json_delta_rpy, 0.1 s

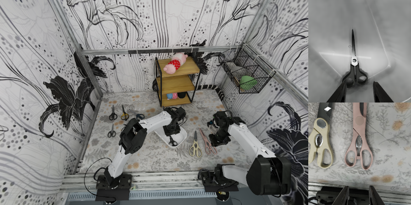R 168 -312 105, -4 -4 -100, 19 -98 3, 33. L 262 -57 72, 1 -13 -99, 20 -97 13, 39. Camera -128 55 874, 65 0 -76, -2 -100 -3

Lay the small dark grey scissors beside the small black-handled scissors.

{"left": {"position": {"x": -1.1, "y": 1.9, "z": -8.1}, "rotation": {"roll": 0.9, "pitch": 0.6, "yaw": 0.0}}}
